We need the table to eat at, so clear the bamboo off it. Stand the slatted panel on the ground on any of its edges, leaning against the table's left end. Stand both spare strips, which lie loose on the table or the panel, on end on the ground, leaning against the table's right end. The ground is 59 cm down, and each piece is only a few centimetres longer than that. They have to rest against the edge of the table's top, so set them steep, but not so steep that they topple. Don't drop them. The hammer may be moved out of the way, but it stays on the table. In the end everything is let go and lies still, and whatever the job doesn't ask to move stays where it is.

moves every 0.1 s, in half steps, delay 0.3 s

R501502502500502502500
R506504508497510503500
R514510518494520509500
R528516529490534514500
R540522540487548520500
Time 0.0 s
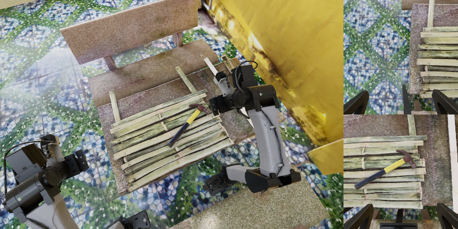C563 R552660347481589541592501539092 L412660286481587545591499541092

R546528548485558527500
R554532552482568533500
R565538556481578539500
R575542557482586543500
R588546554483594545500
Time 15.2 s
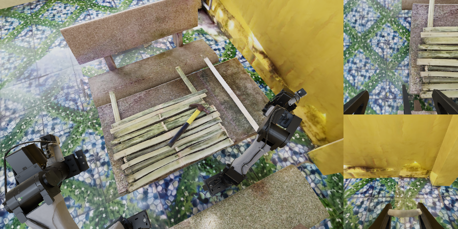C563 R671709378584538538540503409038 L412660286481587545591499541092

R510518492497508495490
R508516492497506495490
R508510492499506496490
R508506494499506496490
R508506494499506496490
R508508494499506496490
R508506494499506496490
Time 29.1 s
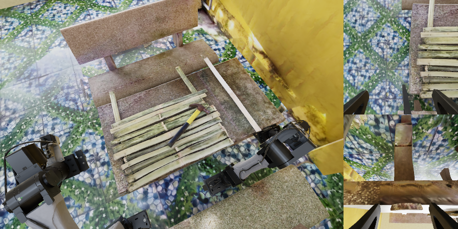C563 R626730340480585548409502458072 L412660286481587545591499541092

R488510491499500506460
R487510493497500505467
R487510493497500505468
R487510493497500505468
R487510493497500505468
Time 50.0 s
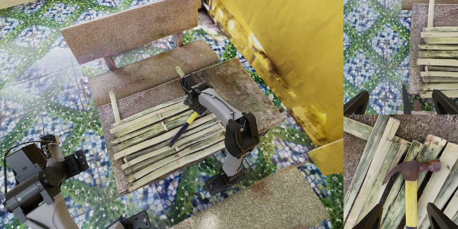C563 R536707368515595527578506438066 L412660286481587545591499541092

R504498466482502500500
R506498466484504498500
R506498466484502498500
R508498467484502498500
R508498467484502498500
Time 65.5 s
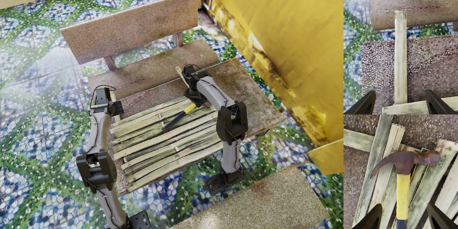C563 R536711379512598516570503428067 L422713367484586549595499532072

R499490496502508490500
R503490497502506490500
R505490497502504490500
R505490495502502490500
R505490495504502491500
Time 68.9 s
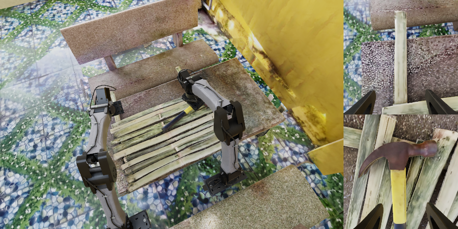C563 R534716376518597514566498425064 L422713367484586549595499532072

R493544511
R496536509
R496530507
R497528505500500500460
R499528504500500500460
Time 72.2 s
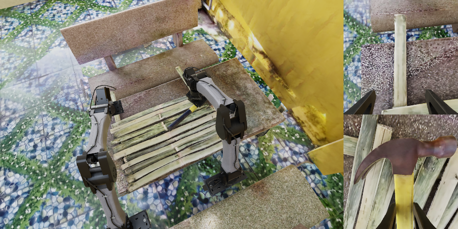C563 R541716378518598510570495428026 L422714368484585550595499532072

R577454549521456505490 L499566498
R553456545521466505490 L499550498
R553458545522466503490 L501544496
R556460548521462505490 L501542494
R568462551523458506490 L501548494
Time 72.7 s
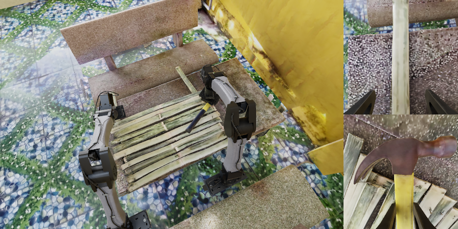C563 R559717381516598509581493442026 L422726367484586549595499532072

R555460548523468506490 L500544490
R560460549524468502490 L501540488
R559462553524464504490 L503532488
R568462561526458504490 L500530490
R552460559526468504490 L501530488
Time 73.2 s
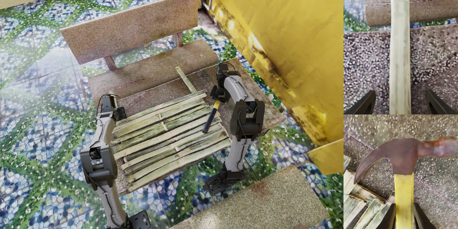C563 R572717384512599511590494456026 L422730368484585550595499532072

R560464568528468503490 L501530486494498501460
R563472574526466502490 L502528484494498501460
R567480575524464504490 L502526484494498501460
R570500576524468504490 L504524484494500499467
R574514571522474503490 L503524486494500499468
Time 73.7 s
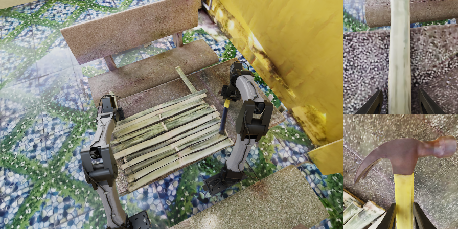C563 R585716386509599513596495471026 L421731369484585551595499532042

R553510564522478503490 L506524485494500499468
R543518570524484504490 L504524484494500499468
R540520573528486503490 L506524485494500499490
R535522576530490503490 L498522483494500499490
R534524572530492503490 L490518479494500499490
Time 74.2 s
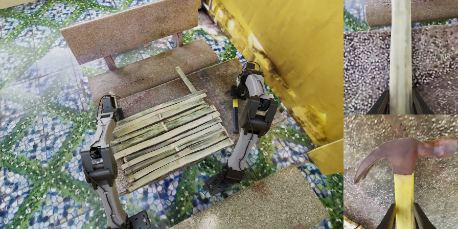C563 R598722389506599511599496483026 L421732369483585551595500532033

R526520566530496503490 L472518469494502499490
R517528559526496504490 L454518460494504499490
R511528550522496503490 L434518449494506499490
R508530545519496505490 L408514437492508500490
R507530541518496504490 L404508434491506502490
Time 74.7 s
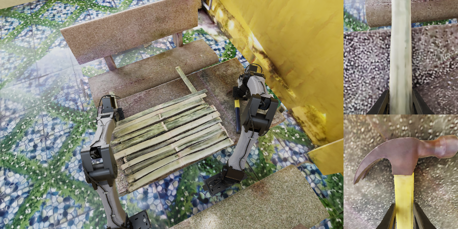C563 R603727393506599515599496487026 L421732369484584551595499532033

R505530538518498504490 L379508422488506505490
R506528536518498504490 L357508411486504509490
R506530536518498504490 L368508414485504511490
R506530536518498504490 L379510414483504512490
R504528536518498504532 L382510408482506514490
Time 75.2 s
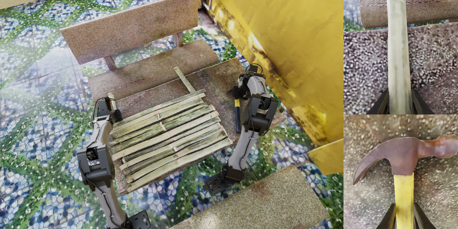C563 R603728395506598517599496487026 L418733368490583555596493528033

R506530536518498504532 L375510403482510516490
R504528534516498504525 L388510408480510516490
R499530520509496506500 L392510407479510518490
R497522512504496507500 L389510404479512518490
R496514507504496507500 L381510402479516518490
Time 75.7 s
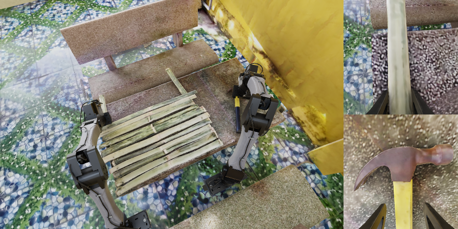C563 R604727398507597522599496487056 L403733363492582556595490528033

R496508507504496509500 L385510403479516518490
R494484507504496509509 L378508399481518518490
R492460506504498509509 L379508404481520518490
R492450506506498510505 L393508413481522518490
R470448497507498516500 L393510415484524517490
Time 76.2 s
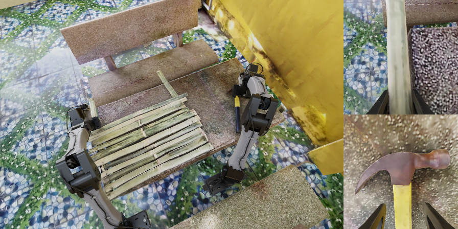C563 R604727398507597523599495487058 L391734357491583555595491529033

R450446486509498523500 L396512420484528517490
R442444486511498523500 L408510429486528515490
R426446483516498528500 L414512430489530514490
R405464478515498534500 L418512431490528514490
R387480473515498541500 L419514434491530512490
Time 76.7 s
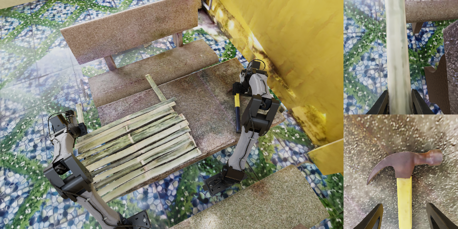C563 R603718398504597524599499487064 L372734347491584553595492530033

R412486490515498534500 L438512442491528512490
R415482496519498533500 L441514445493528511490
R413476502523500534500 L443516445497528512490
R397474492524500538500 L439520445498528508490
R413472502523498532500 L446514448500528510490
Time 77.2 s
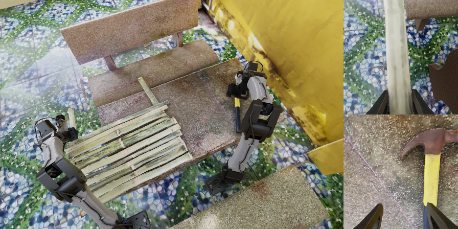C563 R590714391491596526598512487064 L363737342493585552595490529033

R413470504525498535500 L450518451502528509490
R411474502524498537500 L453518456504528507490
R398476488523498540500 L454526460507528504490
R414474498521496534500 L461516464507528506490
R414470500522496536500 L461526458507524504490
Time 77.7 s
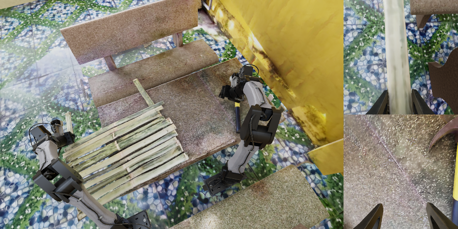C563 R577712386478593531595527486064 L358742337497586551594485530033

R410470499524496538500 L459542449506520499490
R397476484523496542500 L456554444508518494490
R415474492520494536500 L458548443505516497490
R415468496522494538500 L457550438502514499490
R411466493523494540500 L457550438502512500490
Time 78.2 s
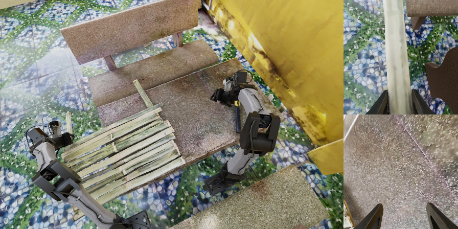C563 R564711381465587536590542487064 L355745338504583556594478525033

R396470480522492544500 L458558441502512499490
R414468488520492538500 L464552444502512500490
R418462491522492538500 L464550444500512502490
R417462487521490542500 L462548444499512504490
R402464471520488546500 L464548444499512504490
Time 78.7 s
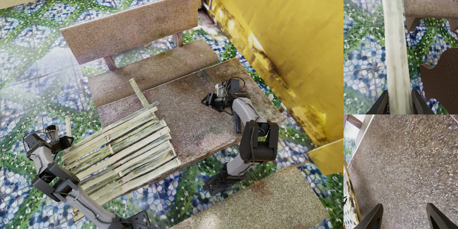C563 R549711375451578539582556490064 L352750336513579560591467524034

R395460465520484548500 L468546445499510504490
R397456466520484548500 L472544446499510506490
R404452469520484546500 L473538448498510508490
R427454479519486540500 L476534453498512510490
R437454481518488537500 L479530458497512512490
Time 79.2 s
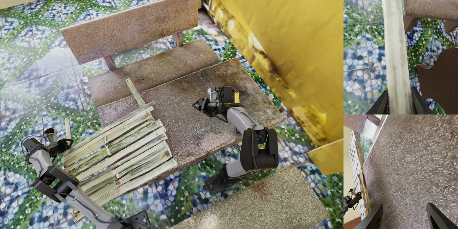C563 R536710369437567540571570494064 L350754335517576562589461523034

R445456479517488533500 L479528458497512512490
R446458475515486530500 L479528458497512512490
R452460476516484528500 L479528458497512512490
R458462480516486526500 L479528458497512512490
R462466479515486524500 L479528458497512512490
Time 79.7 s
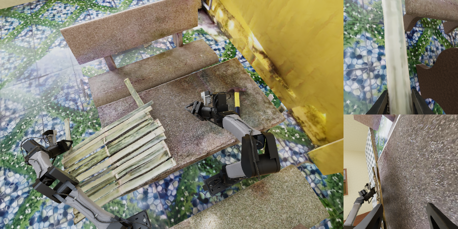C563 R525707364427555540559580497064 L349755334518576563588459524034

R464466477515486522500 L480528456497512512490
R466466480516486520500 L480528456495512513490
R468466478514486520500 L480528456495512513490
R468468478514486520500 L480528456497512512490
R474470481514486518500 L481526457497512512490
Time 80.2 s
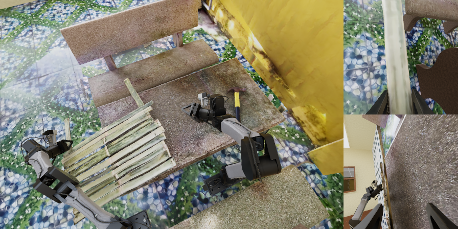C563 R521706361422549539553585499064 L349756334518576563588459524034

R479472485513486515500 L481526457497512512490
R481474485513488513500 L480528456497512512490
R483476486513488513500 L480528456495512511490
R483476486514488511500 L480528456495512513490
R483476486514488511500 L480528456495512513490
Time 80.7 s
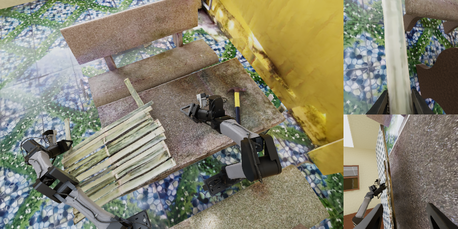C563 R518705360420546539550587500064 L349756334518576563588459524034

R483476486514488511500 L481526457497512512490
R483476486514488511500 L481526457497512512490
R485476486514488511500 L481526457497512512490
R485478486512488511500 L481528457497512512490
R485478486512488511500 L481526457497512512490
R485478486512488511500 L481528457497512512490
R485478486512488511500 L480528456495512513490
R483478486512488511500 L480528456495512513490
R487478487512490511500 L480526456497512512490
R488480491510492509500 L481526457497512512490
